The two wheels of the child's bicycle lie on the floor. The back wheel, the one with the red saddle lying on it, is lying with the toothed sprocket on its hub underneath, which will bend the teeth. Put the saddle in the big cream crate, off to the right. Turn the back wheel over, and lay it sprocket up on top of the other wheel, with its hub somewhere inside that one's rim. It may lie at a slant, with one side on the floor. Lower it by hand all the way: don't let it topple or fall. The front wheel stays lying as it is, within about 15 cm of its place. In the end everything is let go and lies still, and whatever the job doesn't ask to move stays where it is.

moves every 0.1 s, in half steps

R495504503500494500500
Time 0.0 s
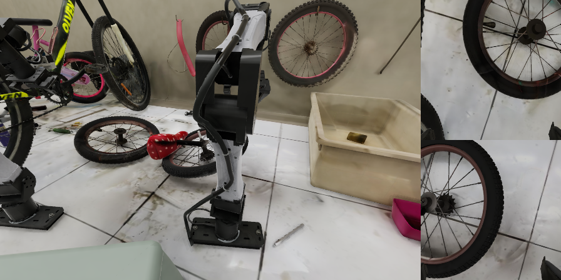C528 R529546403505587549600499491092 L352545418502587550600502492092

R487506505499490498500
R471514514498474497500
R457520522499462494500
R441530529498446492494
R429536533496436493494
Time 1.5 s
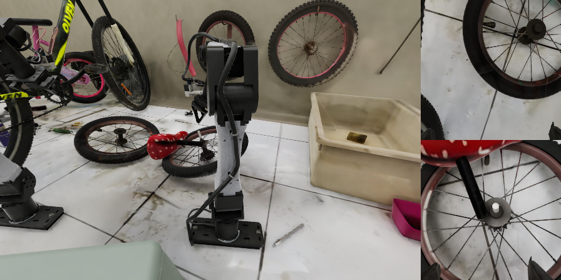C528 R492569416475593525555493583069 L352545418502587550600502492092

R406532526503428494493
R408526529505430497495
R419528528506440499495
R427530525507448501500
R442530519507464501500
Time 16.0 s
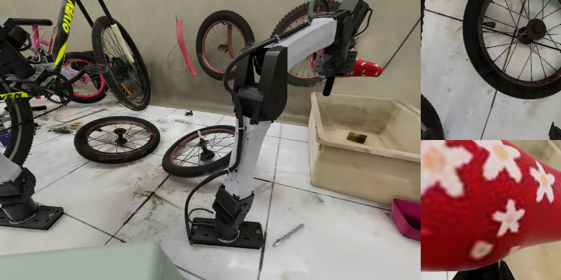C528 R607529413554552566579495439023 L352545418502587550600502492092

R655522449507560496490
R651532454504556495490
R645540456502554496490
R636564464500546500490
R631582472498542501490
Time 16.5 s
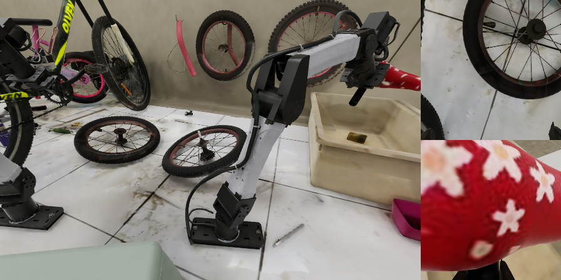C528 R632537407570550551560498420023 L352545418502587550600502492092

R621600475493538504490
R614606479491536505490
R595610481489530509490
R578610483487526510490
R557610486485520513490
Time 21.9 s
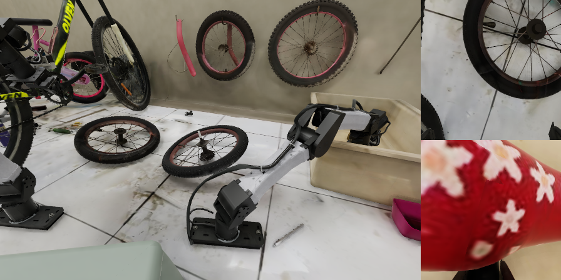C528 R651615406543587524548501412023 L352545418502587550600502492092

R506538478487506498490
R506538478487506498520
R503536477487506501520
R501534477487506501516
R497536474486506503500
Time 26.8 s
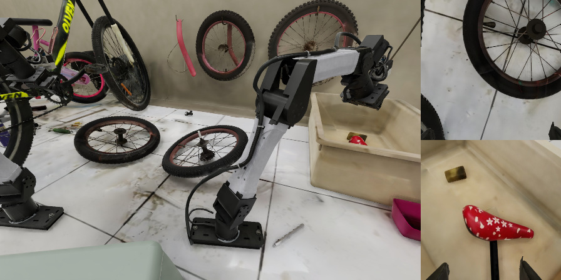C528 R636551403572561534544499410056 L352545418502587550600503492092

R503536498491502505500
R504536500491502505500
R503536501492502507500
R491534508492500507500
R477534513490496506500
R444530532488488507500
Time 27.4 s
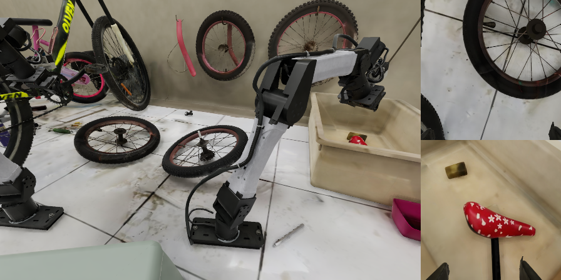C528 R634554405570563534546498411056 L352545418502587550600503492092

R412518543485484506500
R380498556485476502500
R365484565484472500500
R360488566482470501500
R362498565479472500500
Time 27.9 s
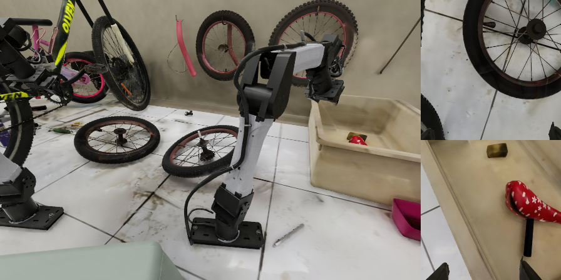C528 R610553418561568541561494421056 L352545418502587550600503492092

R364510561478472501500
R364512556478472501500
R364512540479472500495
R362510528479472500495
R359514507479470500500
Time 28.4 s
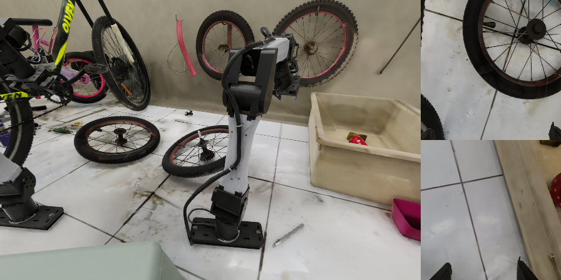C528 R574554432546575546580487441051 L352545418502587550600503492092

R356518494480468502500
R354524486479466503500
R353524484479464503500
R352526487479464500500
R354528486479466500500
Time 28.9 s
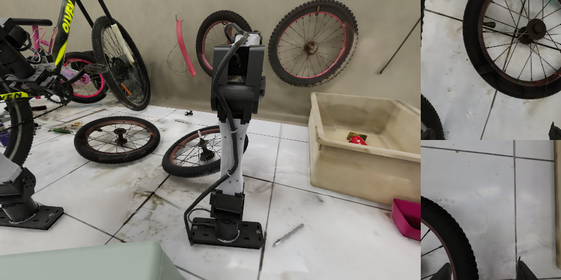C528 R540556430530582548593485468051 L352545418502587550600503492092

R360530481479468500500
R367532477480470502500
R381534469480474502500
R389534462482476501500
R396536455485478502500
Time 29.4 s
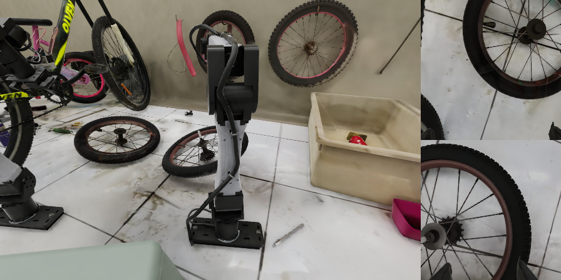C528 R511560425516588544599485494051 L352545418502587550600503492092

R400536453485478502500
R411536456487484501500
R418538466488486500500
R437538478490492499500
R454536487492498498500
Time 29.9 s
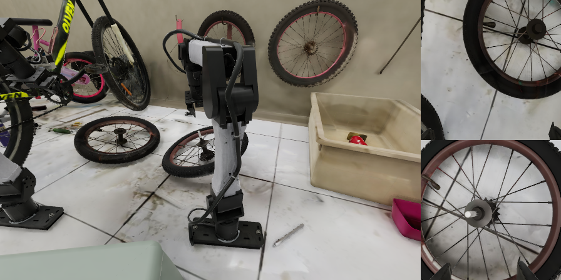C528 R491565418508591541599487509051 L352545418502587550600503492092

R474530499494502497500
R486530503495504496500
R497528506494504494500
R502530503493504492500
R505528504492502493500
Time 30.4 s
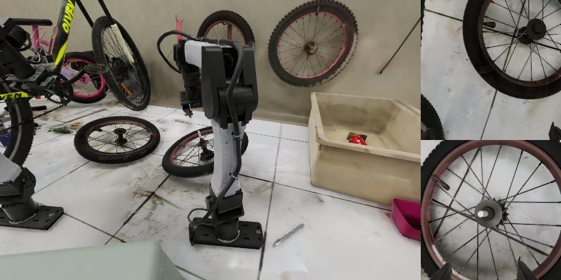C528 R488565418507591541599489509051 L352545418502587550600503492092

R505530504492502493500
R505528504492502493500
R505528504492502493500
R505528504492502493500
R505528504493502492500
R505528504493502492500
R504524502493502492500
R502518503494500494500
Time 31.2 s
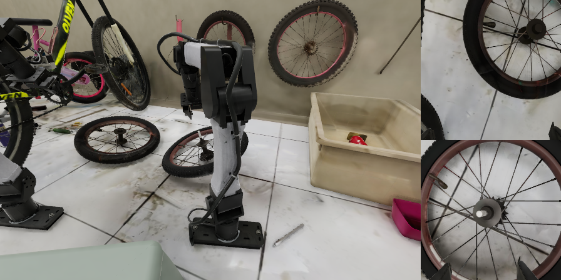C528 R488567418508591540599488508051 L352545418502587550600503492092

R502516503495500496500
R502516503495500496500
R504514502
R504514502
R502514503
R504514502
R504514502
R504514502
R504514502
R504514502
R504512502
R503508501
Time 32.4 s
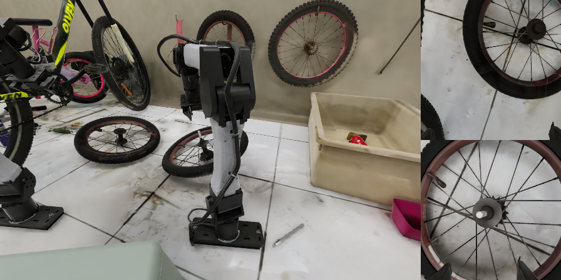C528 R488568418509592538599487508051 L352545418502587550600503492092

R503504501
R502504499
R502504499
R500512504500500496500
R498518508500500491500
R493538520498500485500
R488554528498500480500
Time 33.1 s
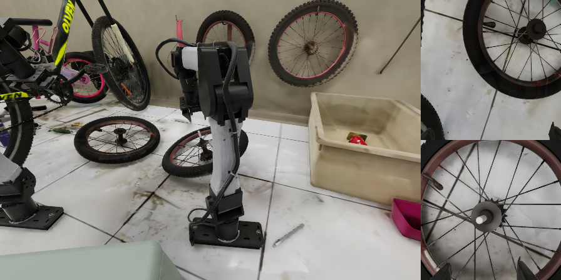C528 R487572421512592538598483509051 L352545418502587550600503492092

R490566531496502477500
R494566531498504476500
R501560527501504481495
R509554520501504486495
R514550513500502491494
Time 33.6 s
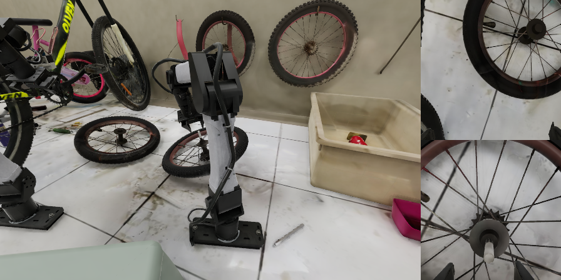C528 R486584426522590537596473509047 L352545418502587550600503492092

R518548511499502494500
R517546506
R518542504
R519530501
R516522500
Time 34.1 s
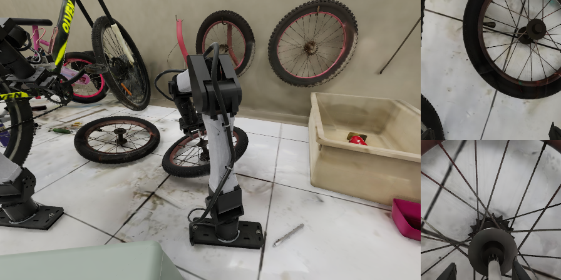C528 R487592427523590537596472509043 L352545418502587550600503492092

R513512502
R511508503
R510506501
R510506501
R510506501
R510506501
R510506501
R510504501
R508504502
R508504502
R508504502
R508504502
R508504502
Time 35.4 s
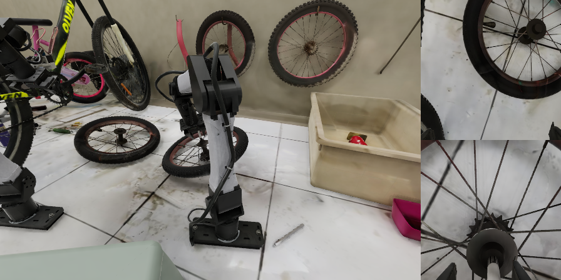C528 R487593427524590537595471509043 L352545418502587550600503492092

R508504502
R507504501
R504502500
hold
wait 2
R503504501502500499492
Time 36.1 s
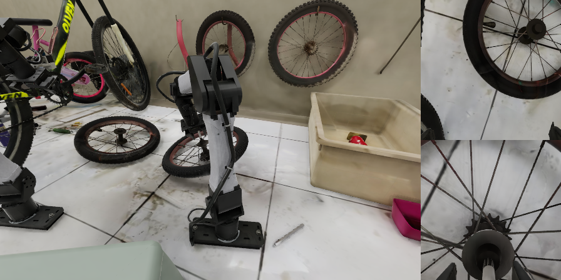C528 R488594428525590537595470509041 L352545418502587550600503492092

R507506501500500500492
R508504498500500500487
R504500500500500500490
hold
R497496499
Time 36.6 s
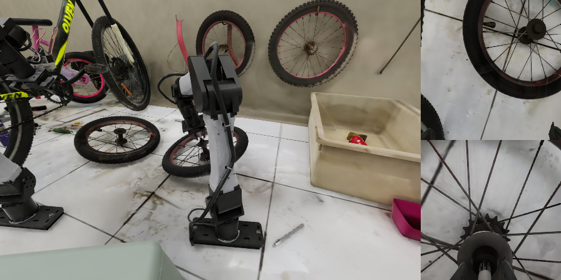C528 R490595428525590536595470509026 L352545418502587550600503492092

R497496499
R497496499
R497496499501500502474
R497496499501500502474
R497496499501500502485
R497496499501500502485
R497496499501500502485
R497496499
R497496499
R497496499
R497496499
R499484503504500500490
R504470507509500500490
R509438516519502496490
R516404523527504494490
R519368526533504493490
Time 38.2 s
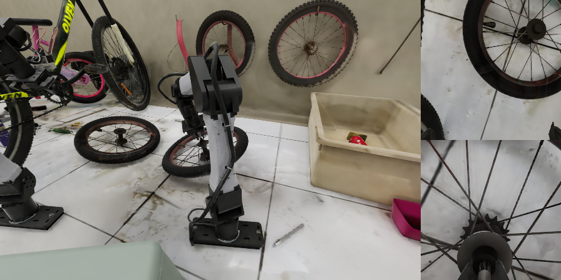C528 R490595427525590535595470509016 L352545418502587550600503492092

R522330531537506493490
R522314536542504501490
R518304552552504510490
R515318556556506526490
R517334541549504534490
